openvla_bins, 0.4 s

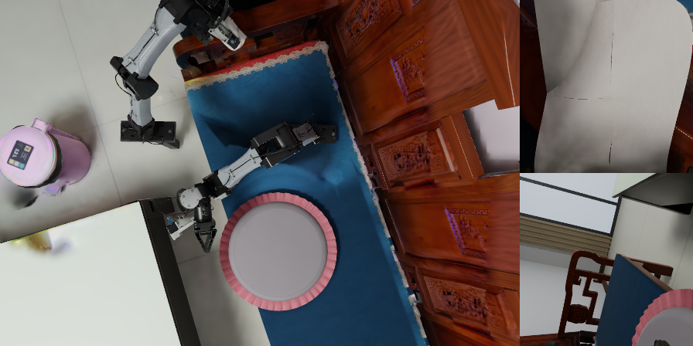R -173 237 1095, 8 100 5, -27 -3 96, 54. L -128 -461 1063, 24 -20 95, -64 71 31, 86. Camera 1319, 0 -4 -100

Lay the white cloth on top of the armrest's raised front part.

128 128 128 128 128 128 150 104 150 96 141 142 127 239
